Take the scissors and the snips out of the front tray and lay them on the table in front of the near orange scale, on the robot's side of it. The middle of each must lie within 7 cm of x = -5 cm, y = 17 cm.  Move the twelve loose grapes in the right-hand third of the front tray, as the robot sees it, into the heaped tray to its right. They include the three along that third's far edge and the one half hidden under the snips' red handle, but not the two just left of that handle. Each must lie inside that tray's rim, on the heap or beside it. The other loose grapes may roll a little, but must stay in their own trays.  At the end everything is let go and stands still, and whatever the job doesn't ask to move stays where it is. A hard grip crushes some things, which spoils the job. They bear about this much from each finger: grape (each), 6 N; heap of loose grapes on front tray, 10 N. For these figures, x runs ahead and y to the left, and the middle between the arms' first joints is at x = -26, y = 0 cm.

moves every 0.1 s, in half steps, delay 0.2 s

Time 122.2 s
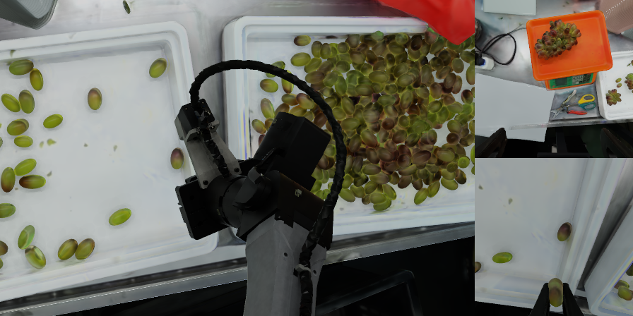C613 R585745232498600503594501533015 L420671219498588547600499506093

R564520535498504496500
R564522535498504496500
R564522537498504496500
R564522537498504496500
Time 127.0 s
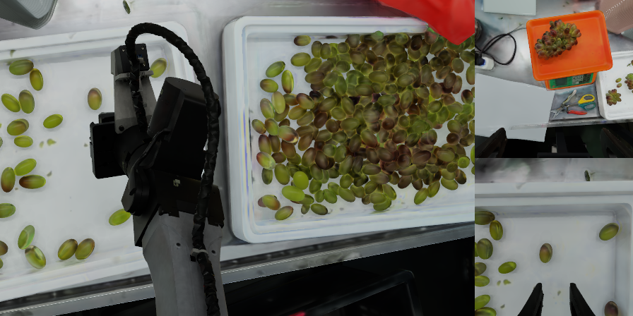C613 R558750253498593535599497514029 L420671219498588547600499506093

R479512515508502504500
R479514513508502506500
R479514511506502504500
R484512509506502504500
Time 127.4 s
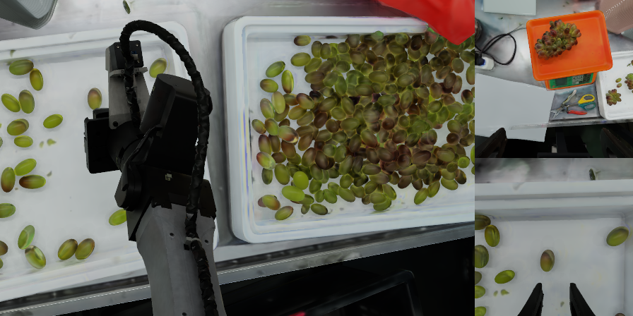C613 R557753255497593537599498514029 L420671219498588547600499506093

R484506505506502504500
R488502505506500504500
R490500504504502504500
R490500504504500504500
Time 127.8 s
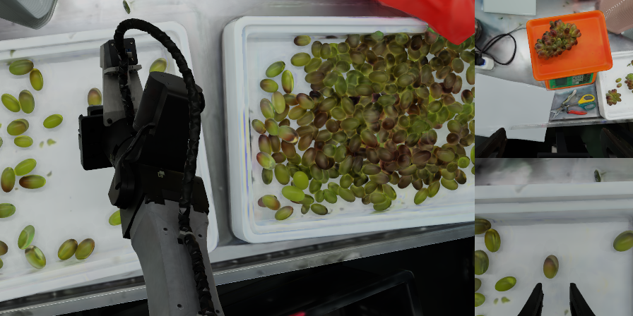C613 R556754255497593537599498513029 L420671219498588547600499506093

R488500503504500504500
R490500502
R490500502
R494498502
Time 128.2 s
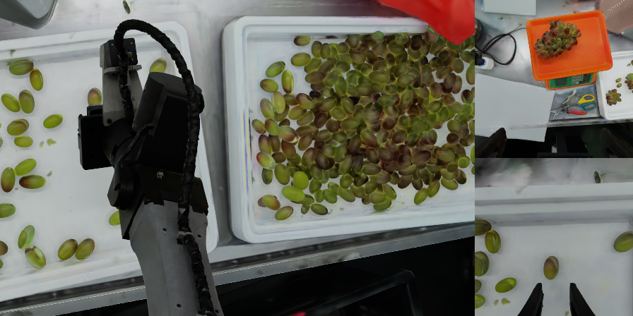C613 R555755255497592538599498513029 L420671219498588547600499506093

R496496502
hold
hold
hold
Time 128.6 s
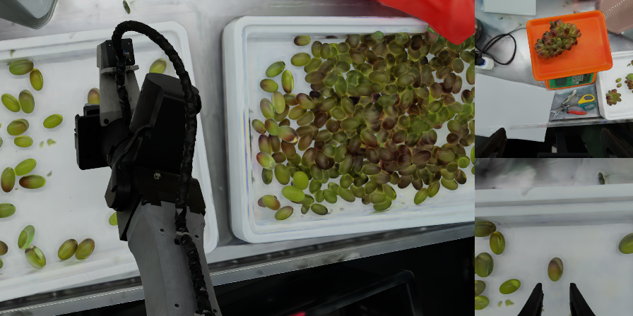C613 R555755255495592539599500513029 L420671219498588547600499506093

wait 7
R502504506
R502510510
R501520514
R501530520
R501536520
R501532522
R503518522504502500495
